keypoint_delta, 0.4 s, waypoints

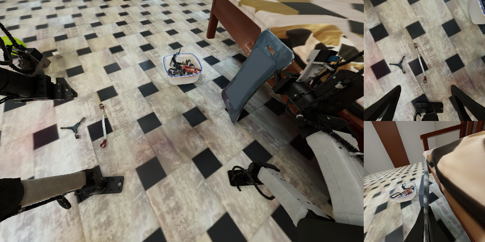R 375 275 379, -10 7 99, 97 21 9, 6. L -421 312 281, -2 88 47, 100 -2 9, 94. Camera 620, 2 86 50, 100 -3 0

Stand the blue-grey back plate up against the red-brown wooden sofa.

R496502500498495502523497501 L500500500
